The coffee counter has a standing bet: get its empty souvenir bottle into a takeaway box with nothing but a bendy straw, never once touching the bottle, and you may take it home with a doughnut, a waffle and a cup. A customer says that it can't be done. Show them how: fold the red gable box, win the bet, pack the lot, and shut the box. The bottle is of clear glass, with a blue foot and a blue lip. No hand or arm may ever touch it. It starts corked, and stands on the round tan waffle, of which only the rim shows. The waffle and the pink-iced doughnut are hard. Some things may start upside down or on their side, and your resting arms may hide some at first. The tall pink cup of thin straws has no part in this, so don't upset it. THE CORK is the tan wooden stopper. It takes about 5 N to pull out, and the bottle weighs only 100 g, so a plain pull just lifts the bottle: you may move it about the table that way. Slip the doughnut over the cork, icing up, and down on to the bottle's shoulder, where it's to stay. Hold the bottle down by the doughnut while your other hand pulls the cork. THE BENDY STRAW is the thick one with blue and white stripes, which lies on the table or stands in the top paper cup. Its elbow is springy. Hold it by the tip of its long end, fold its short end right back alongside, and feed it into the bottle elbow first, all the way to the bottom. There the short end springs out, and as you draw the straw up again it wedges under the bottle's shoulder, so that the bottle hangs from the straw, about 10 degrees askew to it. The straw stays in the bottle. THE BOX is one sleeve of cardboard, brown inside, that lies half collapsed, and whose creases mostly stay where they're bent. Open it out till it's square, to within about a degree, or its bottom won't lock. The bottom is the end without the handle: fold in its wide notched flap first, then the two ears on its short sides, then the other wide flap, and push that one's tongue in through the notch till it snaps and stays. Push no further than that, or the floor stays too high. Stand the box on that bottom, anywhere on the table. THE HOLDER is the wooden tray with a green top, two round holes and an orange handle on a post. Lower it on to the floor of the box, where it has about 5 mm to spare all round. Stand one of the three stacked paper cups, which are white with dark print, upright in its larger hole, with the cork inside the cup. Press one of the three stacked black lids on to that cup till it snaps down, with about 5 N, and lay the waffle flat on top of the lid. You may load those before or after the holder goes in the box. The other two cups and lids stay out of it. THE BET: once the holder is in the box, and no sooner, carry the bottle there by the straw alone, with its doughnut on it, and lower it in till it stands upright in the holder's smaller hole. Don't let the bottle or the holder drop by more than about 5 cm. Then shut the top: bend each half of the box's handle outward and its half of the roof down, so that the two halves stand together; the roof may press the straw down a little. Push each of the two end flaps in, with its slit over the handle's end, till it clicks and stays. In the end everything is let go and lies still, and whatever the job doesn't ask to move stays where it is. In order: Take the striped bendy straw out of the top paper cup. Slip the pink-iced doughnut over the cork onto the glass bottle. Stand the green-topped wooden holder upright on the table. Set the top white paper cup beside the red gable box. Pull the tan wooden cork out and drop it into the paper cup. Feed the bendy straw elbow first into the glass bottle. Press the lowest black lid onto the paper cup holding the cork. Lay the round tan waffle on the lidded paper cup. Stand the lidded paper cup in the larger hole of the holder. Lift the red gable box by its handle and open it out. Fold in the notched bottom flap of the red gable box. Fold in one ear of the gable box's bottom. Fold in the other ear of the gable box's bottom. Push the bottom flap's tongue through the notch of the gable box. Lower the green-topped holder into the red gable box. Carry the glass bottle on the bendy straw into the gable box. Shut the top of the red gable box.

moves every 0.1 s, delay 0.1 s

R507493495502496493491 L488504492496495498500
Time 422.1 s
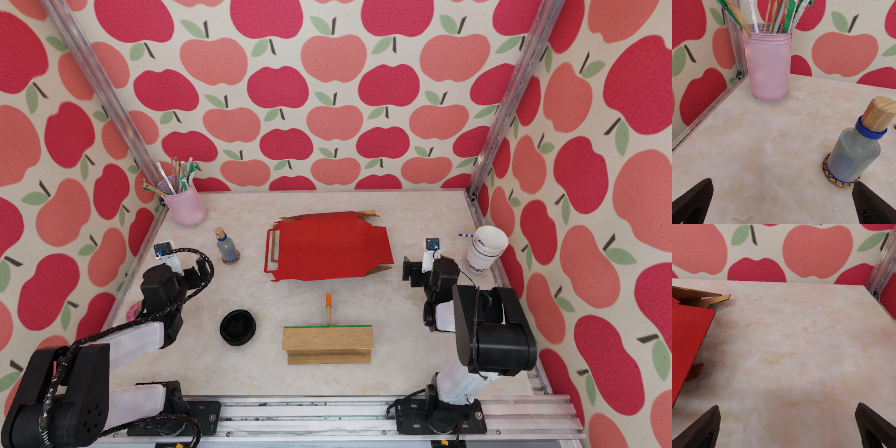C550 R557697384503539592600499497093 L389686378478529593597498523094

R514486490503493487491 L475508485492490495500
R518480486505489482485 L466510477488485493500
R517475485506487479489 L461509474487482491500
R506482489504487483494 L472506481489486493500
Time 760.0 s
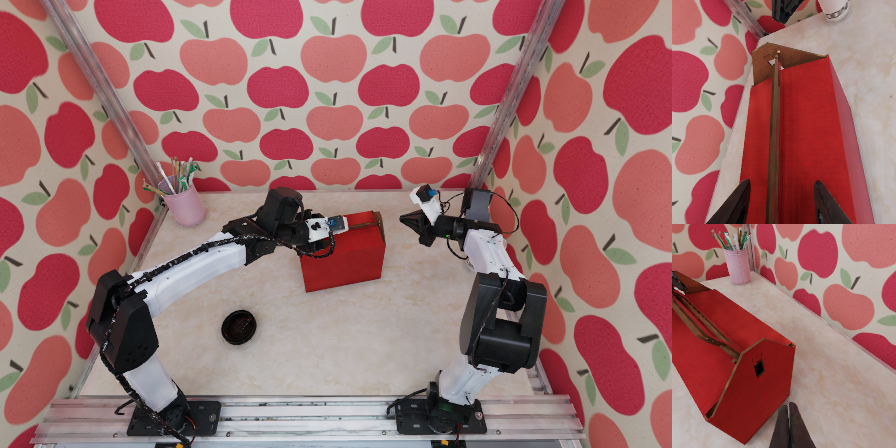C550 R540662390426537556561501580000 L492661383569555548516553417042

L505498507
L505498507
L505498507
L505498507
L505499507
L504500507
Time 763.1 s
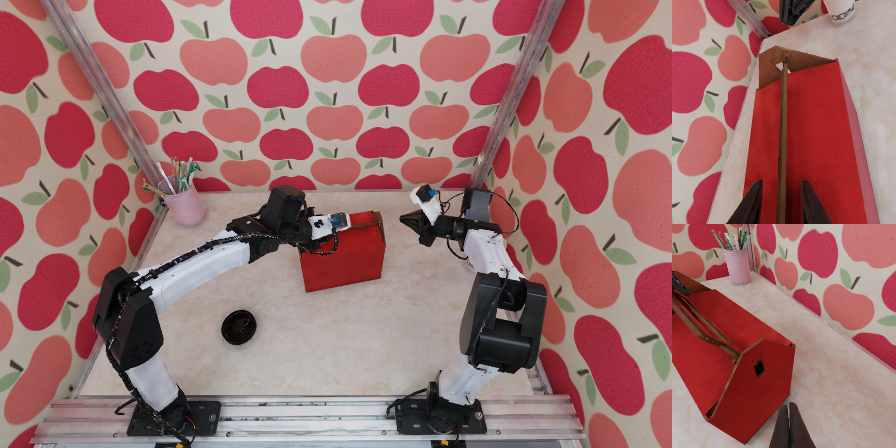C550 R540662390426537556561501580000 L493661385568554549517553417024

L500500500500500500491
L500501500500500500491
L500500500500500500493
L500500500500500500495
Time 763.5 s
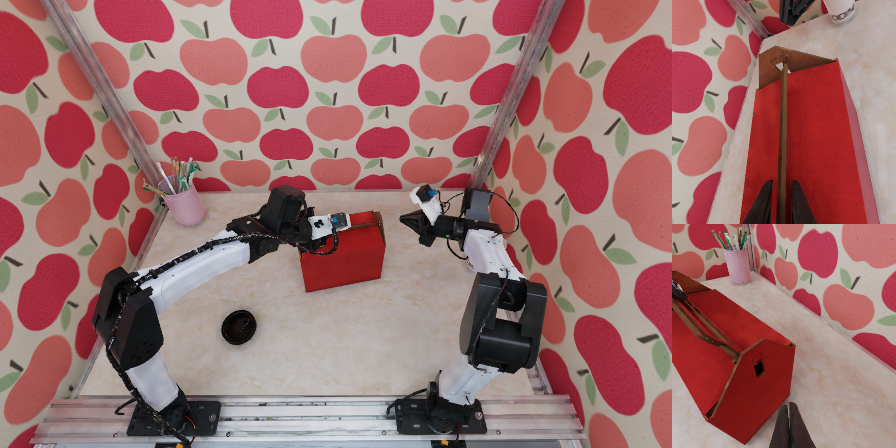C550 R540662390426537556561501580000 L493661385568554549517553417011

L500500500500500500495
L500500500500500500495
L500500500500500500495
hold
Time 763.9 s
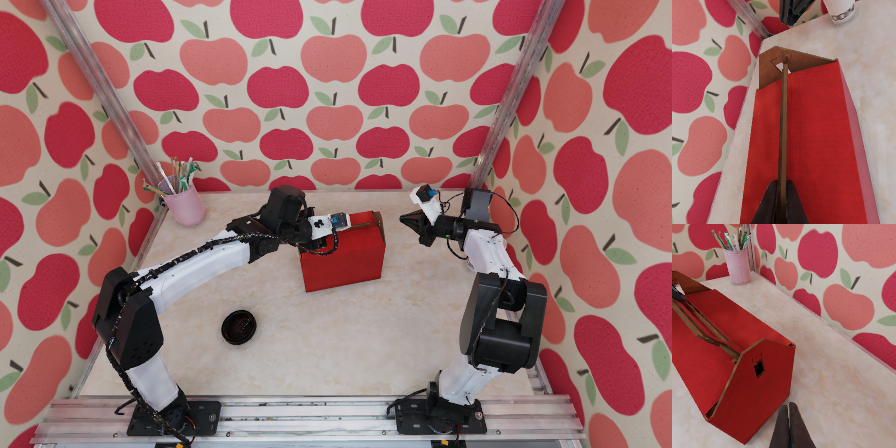C550 R540662390426537556561501580000 L493661385568554549517553417005

hold
L500500500500500500506
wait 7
L500500501496500500500
L500500502492500499500
L499500503487501498500
L500501501483502497500
L497503502480502496500
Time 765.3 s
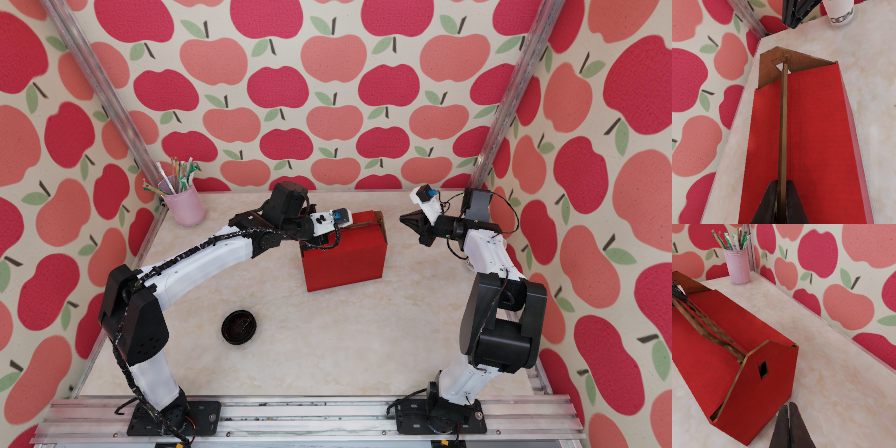C550 R540662390426537556561501580000 L495660386569556546518548414005

L496504501478502496500
L496505500477502496500
L496506500476502496500
L495506500476502496500
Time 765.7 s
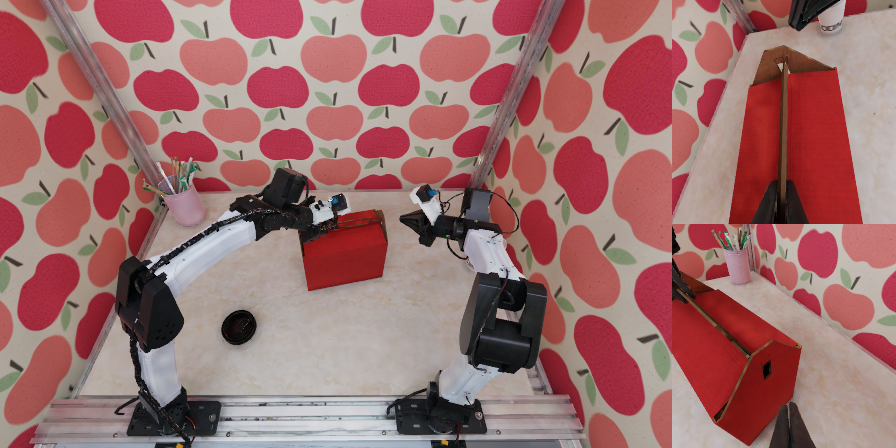C550 R540662390426537556561501580000 L495660388571561535519531407005

L495507498477502496500
L495507497479502496500
L495508496480502497500
L495507495485502497500
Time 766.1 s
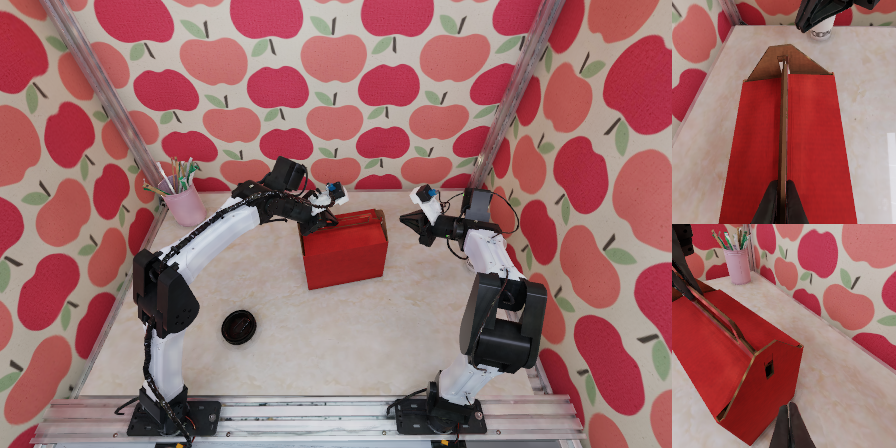C550 R540662390426537556561501580000 L495660390573564524520513403005

L495506494489502498500
L495506493492502499500
L496506493493502499500
L496506493493502499500
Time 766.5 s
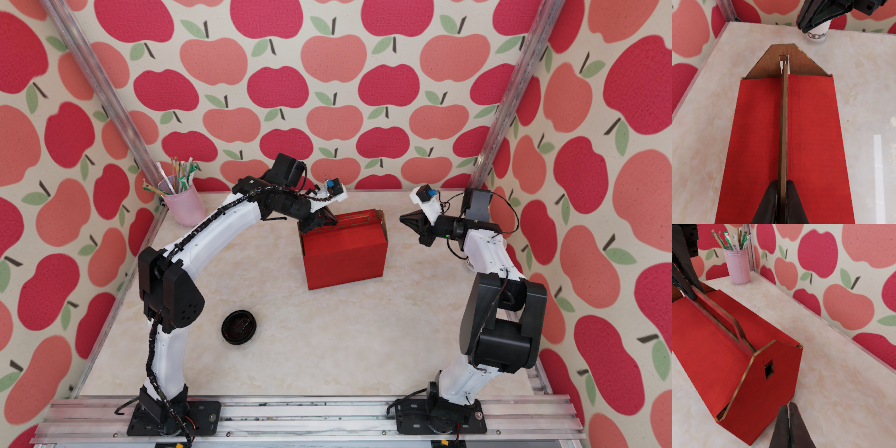C550 R540662390426537556561501580000 L494661391574564520520507402005

L496506493493502499500
L496506493493502500500
L496506493493502500500
L496506493493502500500
L496506493494502500500
L496506493494502500500
L496506493494502500500
L496506493494502500500
L496506493494502500500
L496506493494502500500
L496506493494502500500
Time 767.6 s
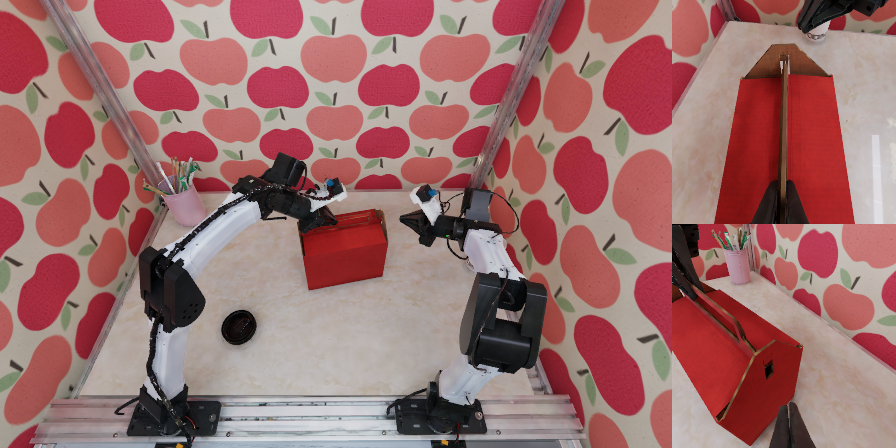C550 R540662390426537556561501580000 L494661391575564519520506402005

L497505493495501500500
L497506493496501500500
L498506494496501501500
L498506494496501501500
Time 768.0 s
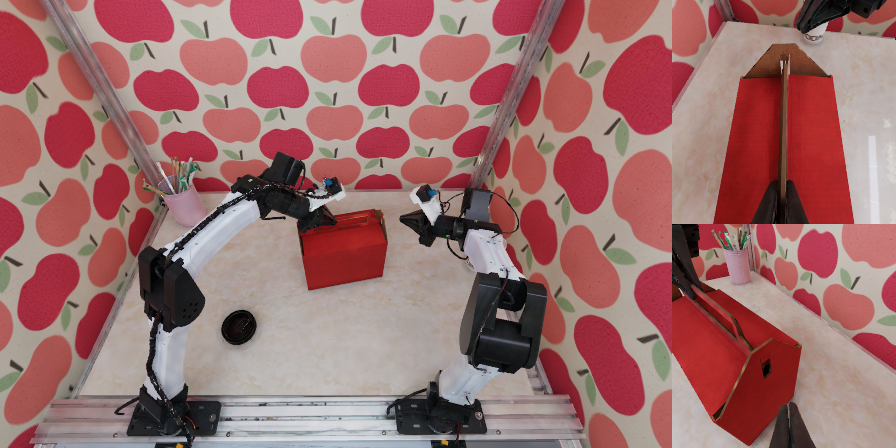C550 R540662390426537556561501580000 L494661391575563518520505402005

L498506494496501501500
L498506494496501501500
L498506494496501501500
L498506494497501501500
L499506495497500501500
L499505497
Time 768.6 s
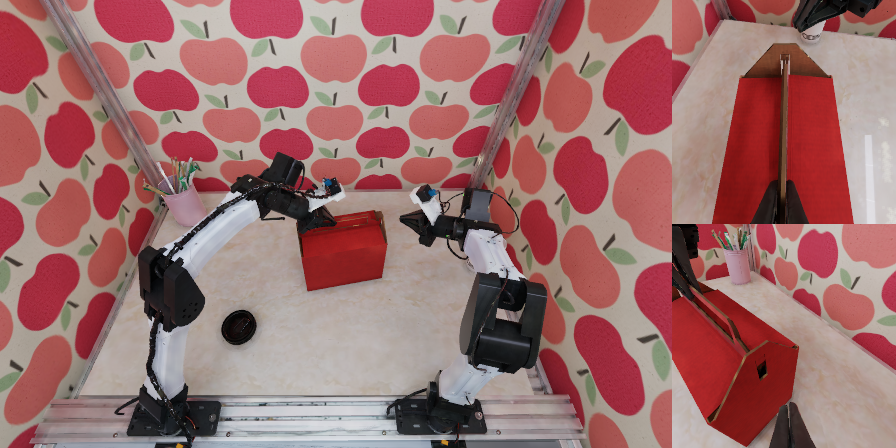C550 R540662390426537556561501580000 L494661390575564516519503402005

L499504498
L499504497
L499504498499500501514
L499504498499500501509
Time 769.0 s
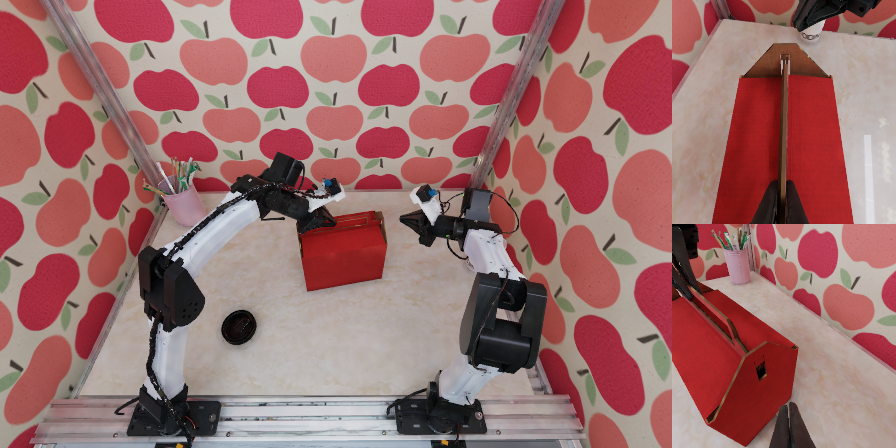C550 R540662390426537556561501580000 L494661390575564516519502402007

L499504499499500501505
L500502502
L501501503
L501500504
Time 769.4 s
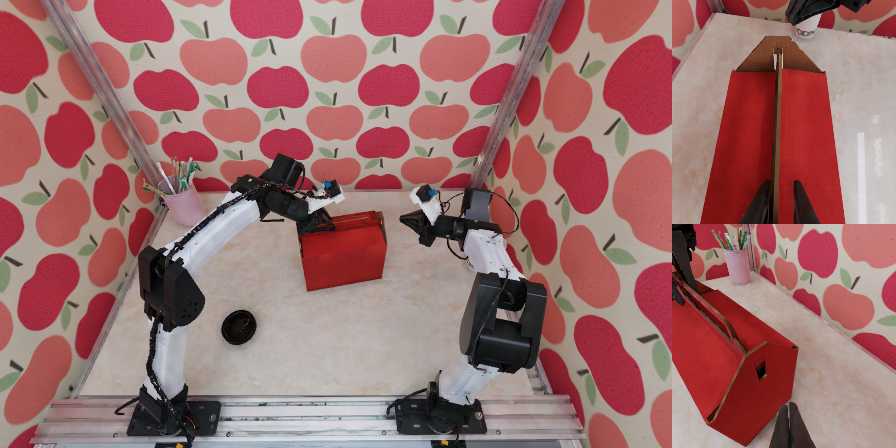C550 R540662390426537556561501580000 L493662388575565513518499402015

L501500505503499500500
L501499505503499500500
L501499505503499500500
L506499506503499500500
L511499507503499500500
L516498508503499500500
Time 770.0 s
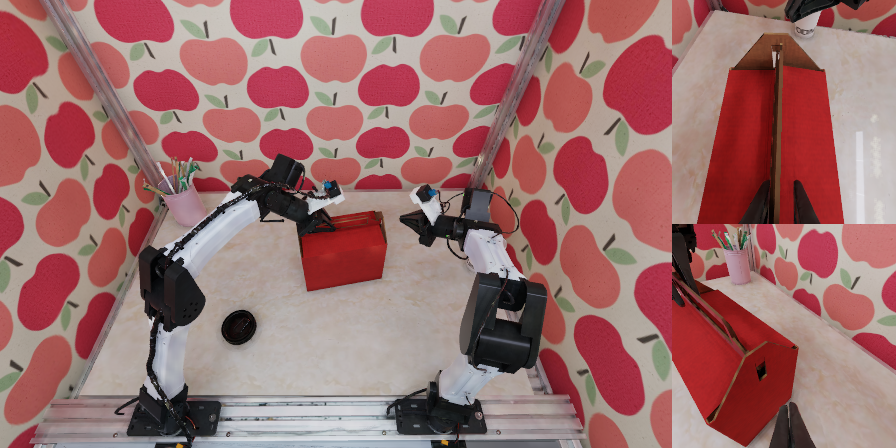C550 R540662390426537556561501580000 L493663388575565513518498402015

L518495508504499499500
L518493508504499499500
L517493506505499500500
L516494507505499500500
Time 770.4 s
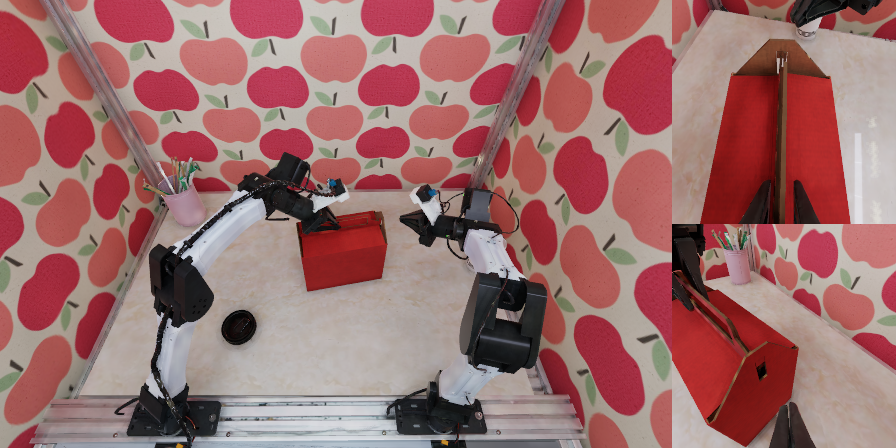C550 R540662390426537556561501580000 L496663390575565512518497402015

L513496506505499498500
L510498506505499496500
L509498506506498494500
L509498506507499492500
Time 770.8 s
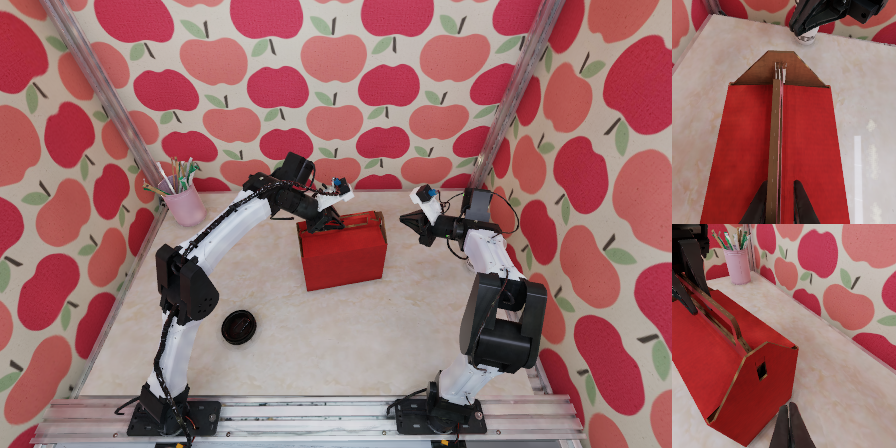C550 R540662390426537556561501580000 L499664390576565511518496402015

L510489505508499490500
L510485505509499489500
L510487504508500490500
L510489503507500492500
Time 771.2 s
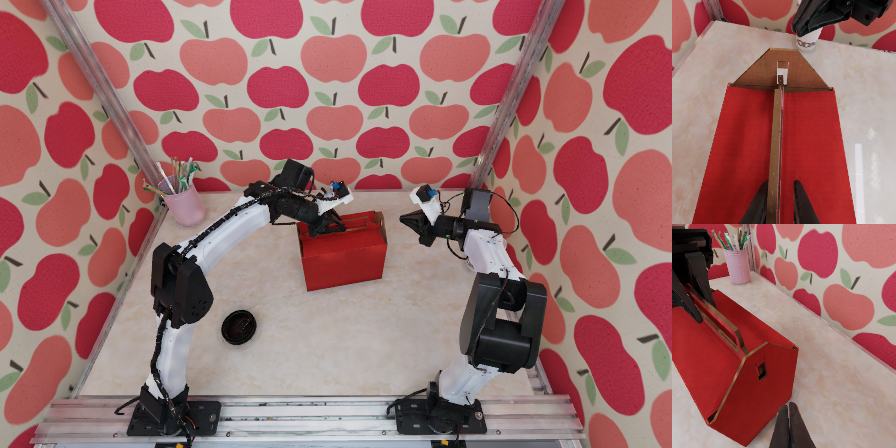C550 R540662390426537556561501580000 L500666390579560513519496402015

L509491503507500494500
L507492502506500496500
L505493501505500497500
L504494501505500498500
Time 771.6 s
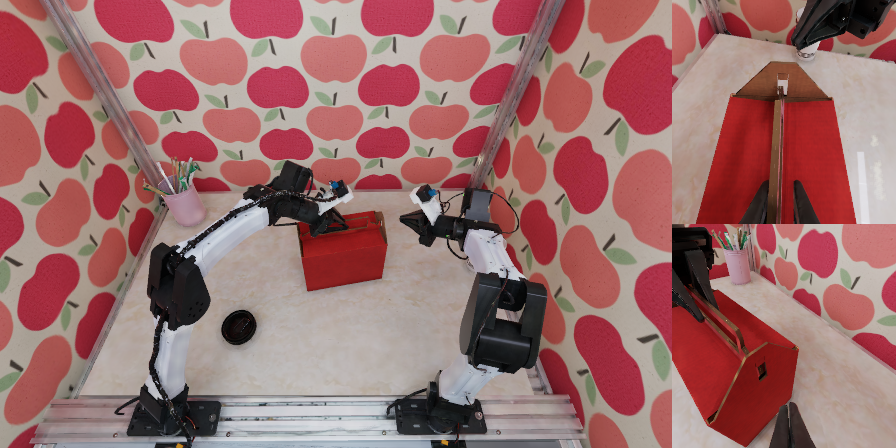C550 R540662390426537556561501580000 L501665391582556514519497402015

L505494501505500498500
L505494501505500498500
L504494501505500498500
L504494501505500498500
L505494500505500498500
L505494500505500498500
L504494500505500498500
L504494501505500499500
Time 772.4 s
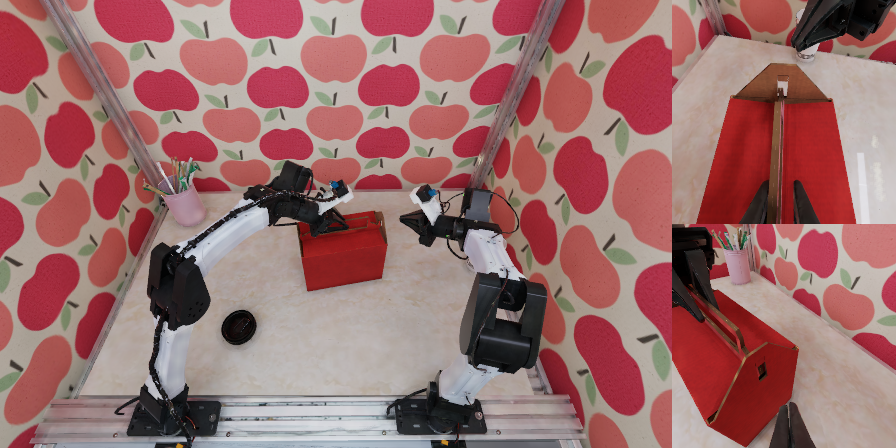C550 R540662390426537556561501580000 L502665391582555514519497402015

L504494500505500499500
L504494500505500499500
L503494501505500499500
L503494501505500499500
L504494500505500499500
L504494500505500499500
L504494500505500499500
L503494501505500499500
L503494501505500499500
L502495501505499499500
L502495501505499499500
L502495501504499499500
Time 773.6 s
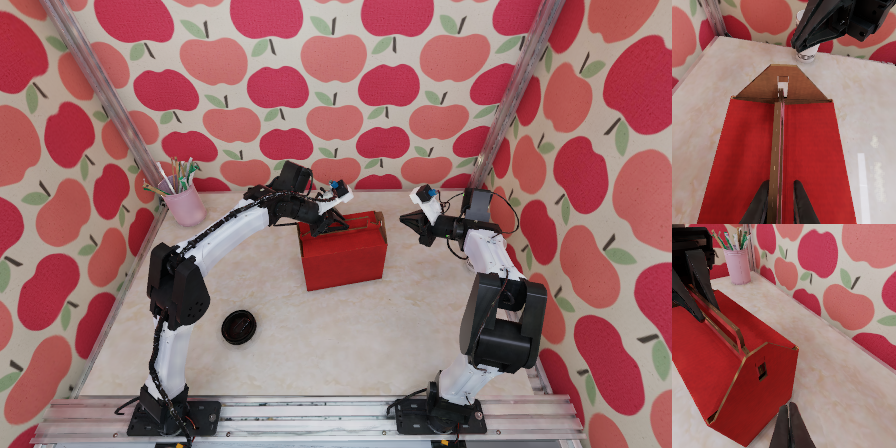C550 R540662390426537556561501580000 L502664391583555514519497402015

L501495502504499499500
L501495502504499500500
L501497500502500500495
L501499499500500500495
L501499499500500500494
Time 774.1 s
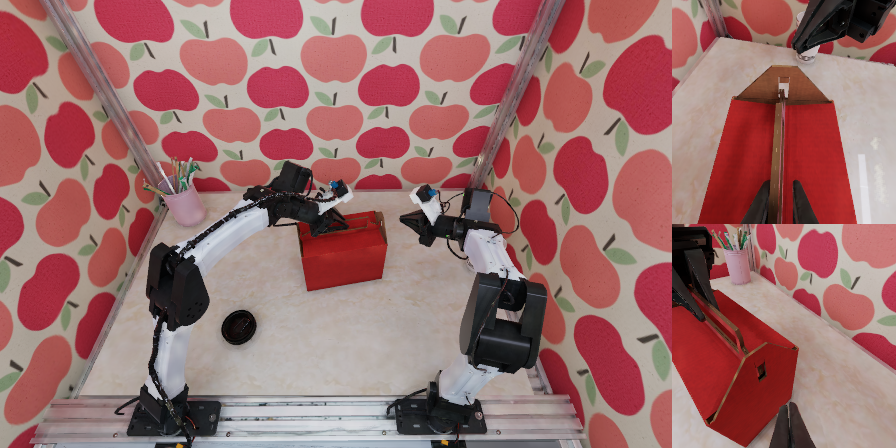C550 R540662390426537556561501580000 L502664391583554514519497402013

L502499498500501500495
L502499498501501500495
L502500498501501501495
L502500498501501501495
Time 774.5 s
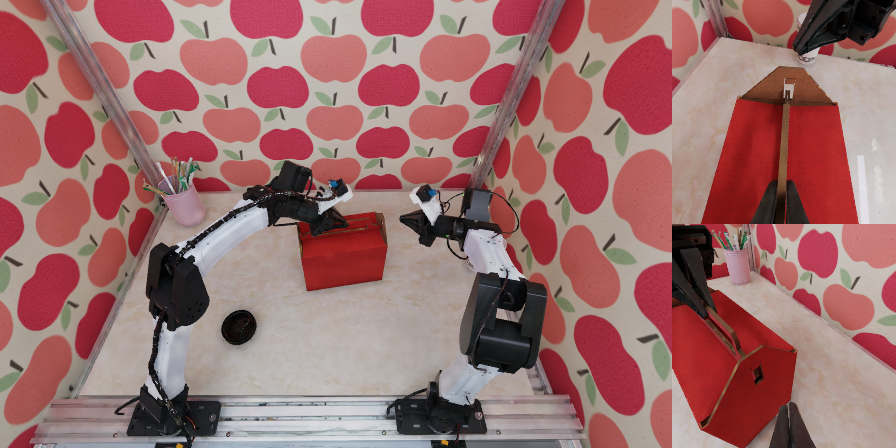C550 R540662390426537556561501580000 L502664391583554515520496402006

L502500498
L502498499501501500506
L503495499502501499500
L503494500
L503492500503501499500
L503493500503501499500
L503493501503501499500
L503493501503501499500
L503493501
L503493501
L503494501
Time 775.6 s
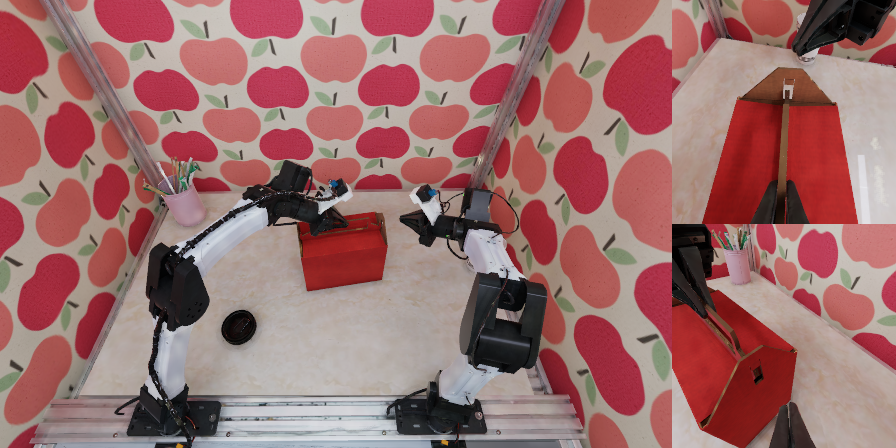C550 R540662390426537556561501580000 L502663391583554514519497402006

L503494501
L503494501
L503494501
L503494501
L503495501
L503495501
L502496501
L503496501
L503496501
L502496501
L502496501
L503496501
L503496501
L502496501
L502496501
L503496501
L502496501
L502496501
L503496501
R496501498500501500500 L503494501
R492502497 L503493501502501498500
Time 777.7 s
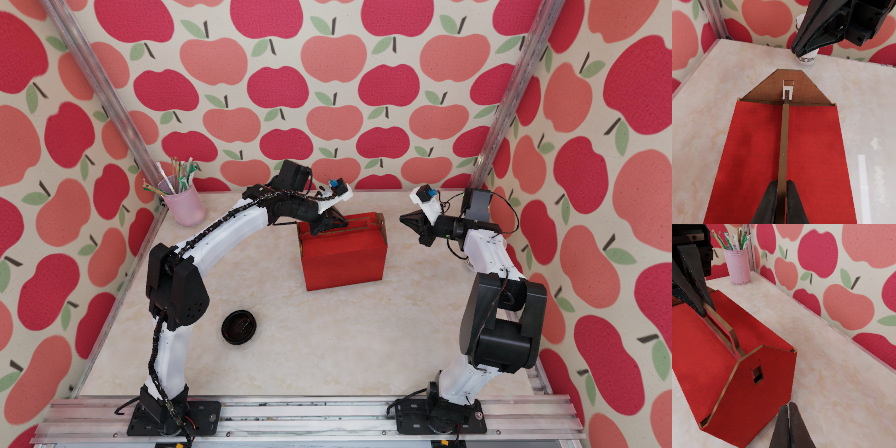C550 R540662390426537556561501580000 L502663391583554514519497402006

R488503495500502500500 L503492501502501498500
R487501496 L504492501502501497500
R488501497501504500500 L504493501502501497500
R489500499501504500500 L504493501502501497500
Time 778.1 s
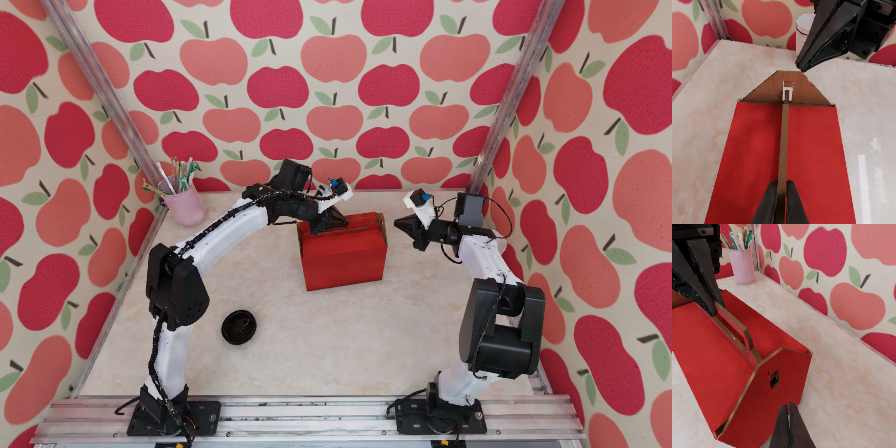C550 R535664388425537555560502580000 L502663391583554514519497402006

R490501500501505500500 L504493501502501497500
R491501501501505499500 L504493501502501497500
R492498501502504499500 L504493501502501497500
R493495503502504499500 L504493501502501497500
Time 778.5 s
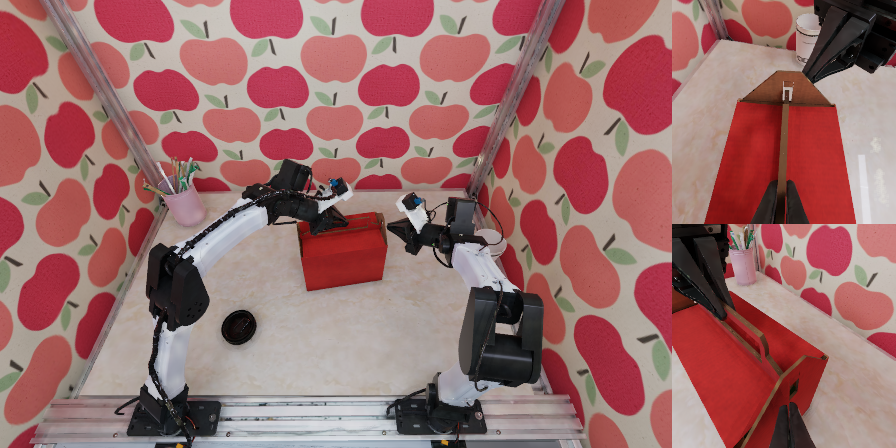C550 R531665386426538556561503579000 L502663391583554514519497402006

R494495503502503499500 L504493501502501497500
R493496503501503499500 L504493501502501498500
R493498502 L504494501502501498500
R492499501 L503493501502501498500
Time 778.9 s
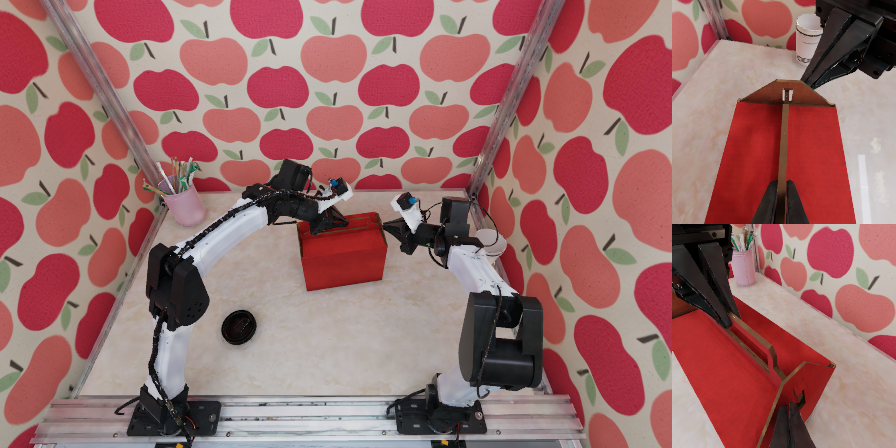C550 R528664386427538557562502578000 L502663391583554514519497402006

R492499501 L503494501502501498500
R492499501 L503494502502501498500
R493500501 L503494501502501498500
R494501502 L503494501502501498500
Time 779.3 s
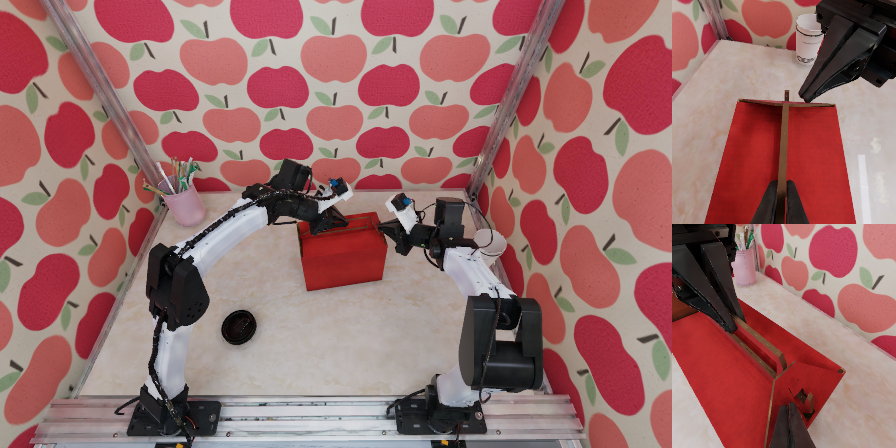C550 R525664385427538557563502578000 L502663391583554514519497402006

R493502501 L503494501502501498500
R492503500 L503494501502501498500
R493504499 L504494501502501498500
R493505499 L503494501502501498500
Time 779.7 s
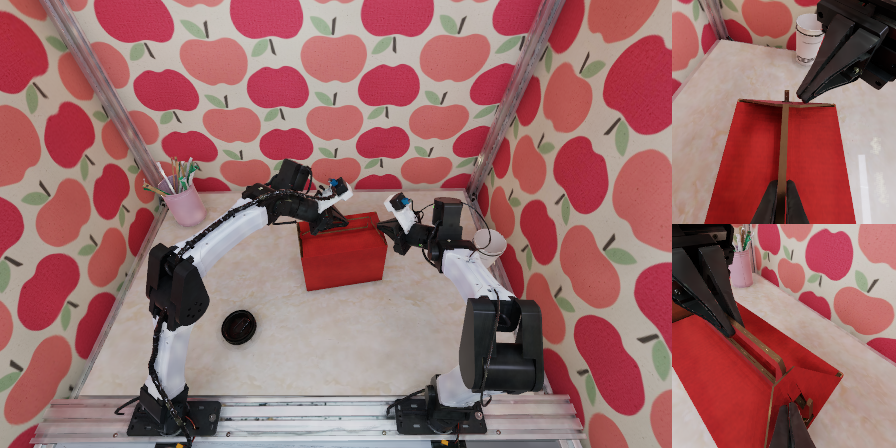C550 R524664386429537559564500577000 L502663391583554514519497402006

R493505498 L503494501502501498500
R493506498 L503494501502501498500
R495505498 L504494501502501498500
R497504498 L504494501502501498500
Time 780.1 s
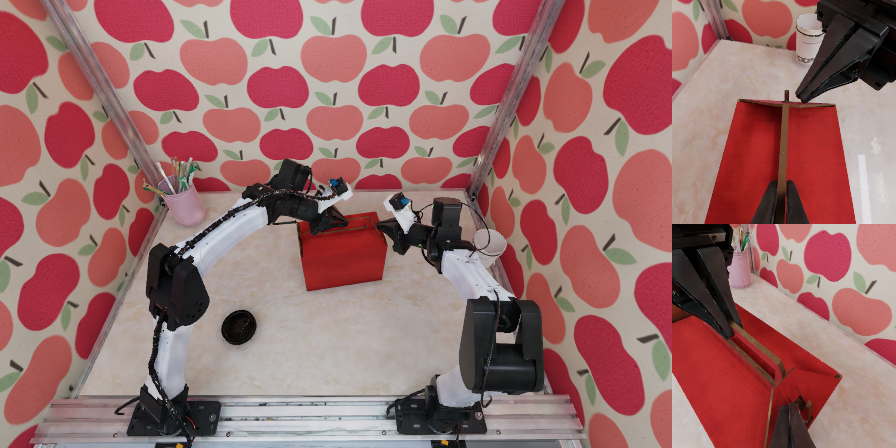C550 R524664386429537560565500576000 L502663391583554514519497402006

R497504498 L503494501502501498500
R496504498 L503494501502501498500
R496504498 L503494501502501498500
R496504498 L503494501502501498500
R496504498 L503494501502501498500
R496504498 L503494501502501498500
R497504498 L503494501502501498500
R497504498 L503494501502501498500
R497504498 L503495501502501498500
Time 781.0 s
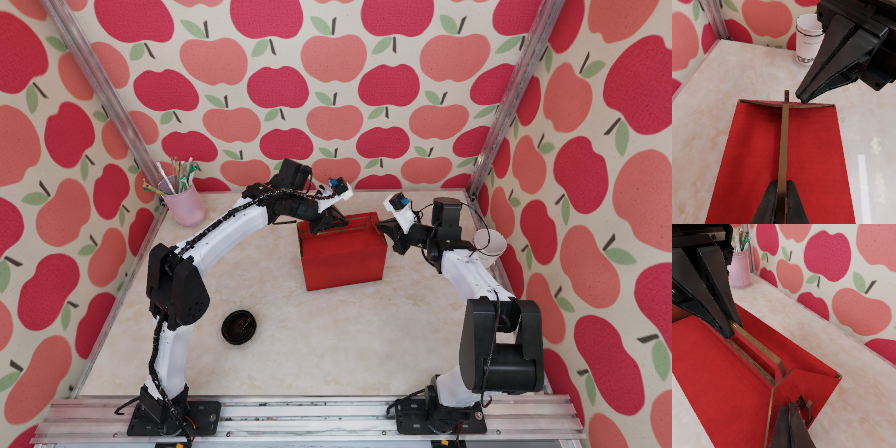C550 R524664386429537560565499576000 L502662391583554514519497402006

R497504498 L503495501502501498500
R497504498 L503495501502501498500
R497504498 L503495501502501498500
R498503498 L502496501501500498515
R500503498 L501496500501500499515
R502502498 L499499501500499501510
R504502499 L494509501497497505500
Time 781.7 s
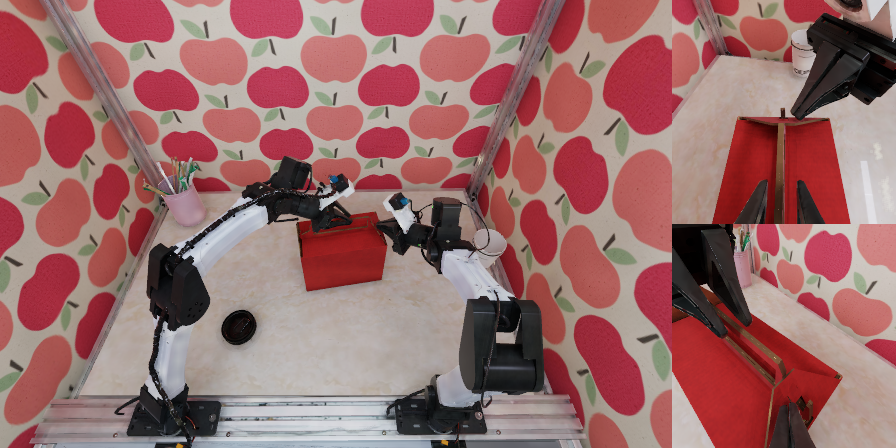C550 R524664386429537560564499576000 L504658391586549513515500401019

R503502499 L488505500497496507500
R503502499 L484500500496496509500
R503502499 L479494498496496511508
R503502499 L476491497495496512508
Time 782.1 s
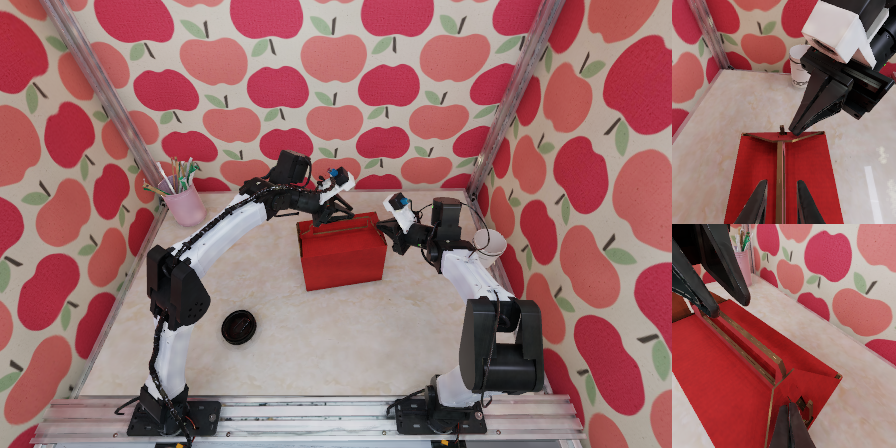C550 R524664386429537560564499576000 L505651391588545514513504401021

R503502499 L465500491494496512506
R503502499 L454510489493496512500
R503501499 L444515488493495512500
R503501500 L448508489495494510500
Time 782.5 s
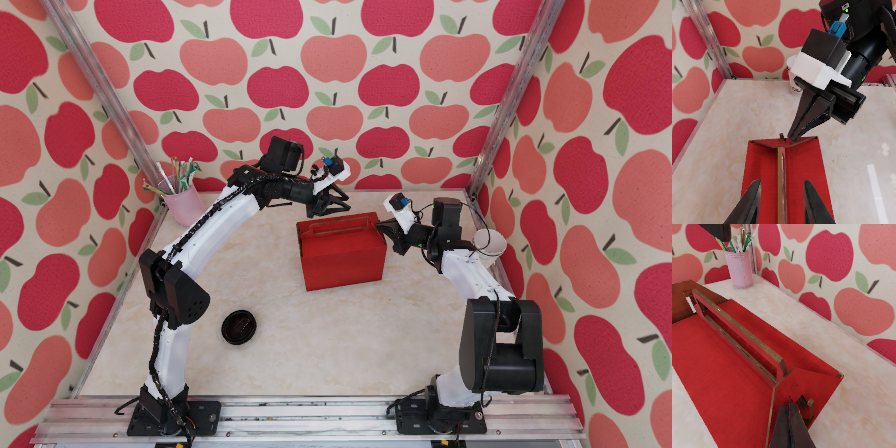C550 R524664386428537559564501577000 L501643390588546513511506401028

R502501501 L448502486497495508500
R502501501 L447506484496496507500
R502501502 L443515484495496508500
R502501501 L440519486494495508500
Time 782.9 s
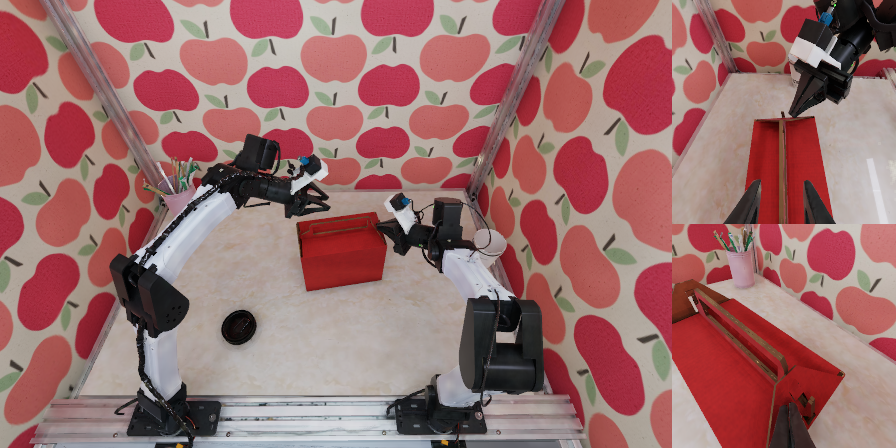C550 R524664385428537558563501577000 L488640388588545515512508401028

R502500502 L440520485494495508500
R502501502 L443519482494495507500
R502501502 L449525480494489505495
R502501501 L456531477493482503495
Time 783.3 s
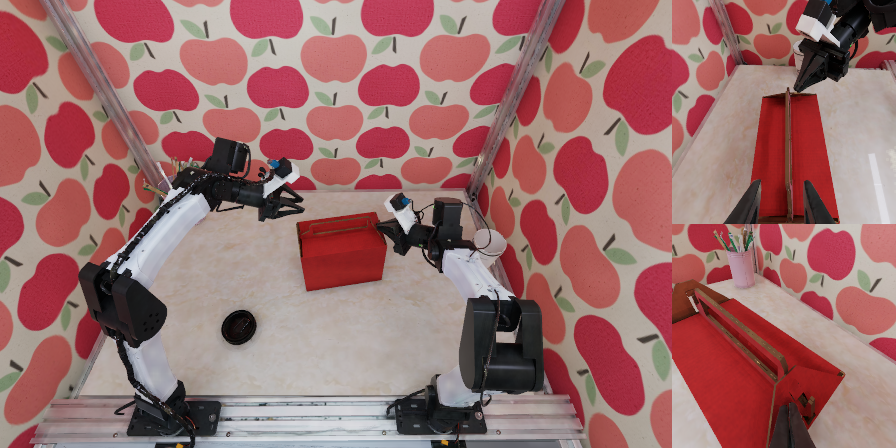C550 R524664385428537558563501577000 L473641386587545518516508402027

R502501501 L465536479494477501491
R502501502 L472532489497473499491
R502500502 L478524502498476501491
R502501501 L484525510497480503492
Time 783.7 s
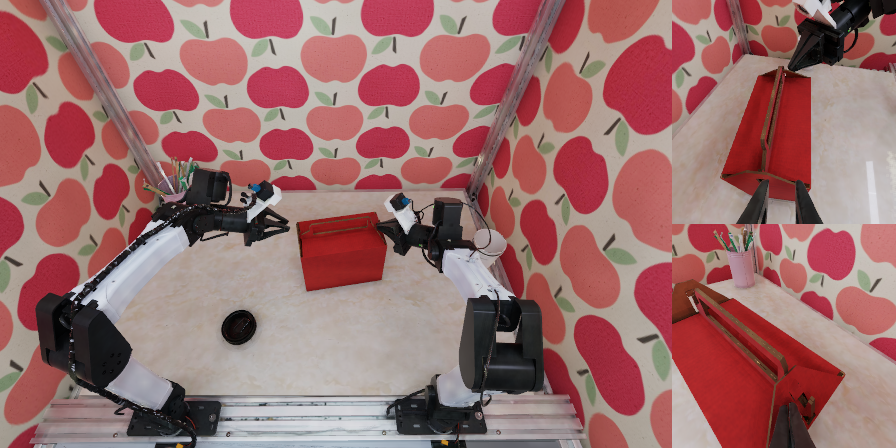C550 R524664385428537558563501577000 L466648377586542527528504404016

R502501502 L489527514496484504494
R502500502 L489535509493486506495
R502501501 L488537506492488507495
R502501502 L488535505492489507495
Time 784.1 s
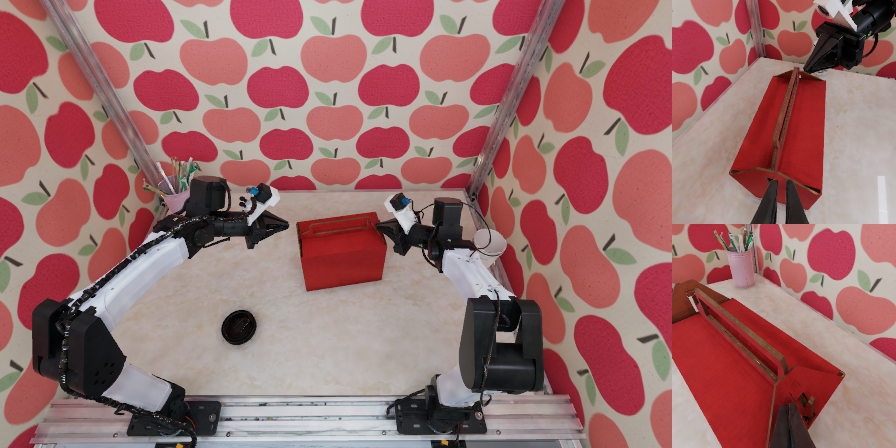C550 R524664385428537558563501577000 L465650380585539534535505407003

R502501502 L488535504492489508500
R502500502 L488538504491489508500
R502501502 L488539503491490508500
R502501501 L488541504491490508506
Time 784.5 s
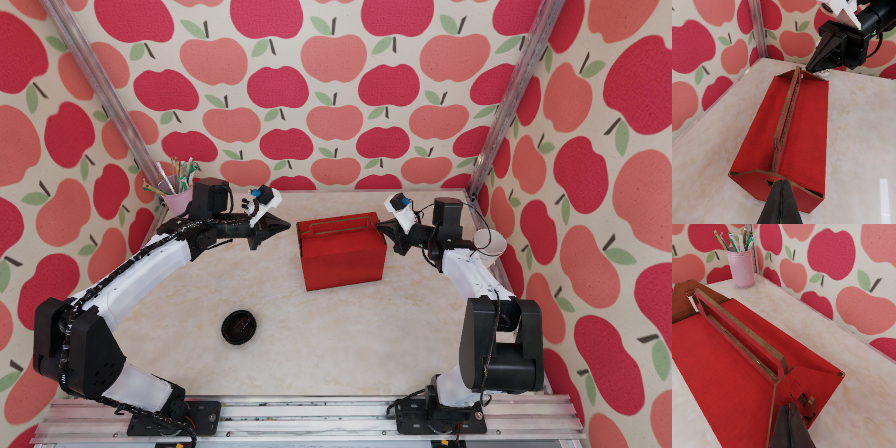C550 R524664385428537558563501577000 L466651380585538535536505407000

R502501501 L487539504491490508500
R502501502 L487537503491490509500
R502501501 L486534503491490509500
R502501502 L486533502491490509500
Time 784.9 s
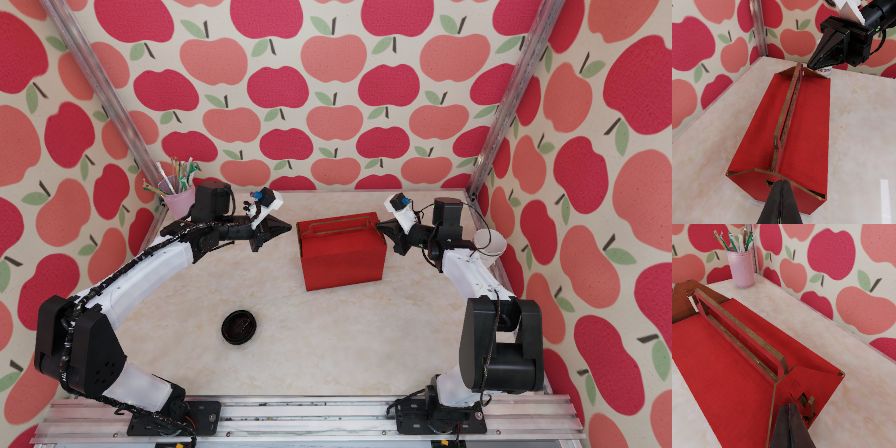C550 R524664385428537558563501577000 L467653380585538536537505407000

R502500502 L485532502491490508500
R502500501 L486533502491490508500
R502501502 L486532502491490508500
R502501501 L486533501491491509500
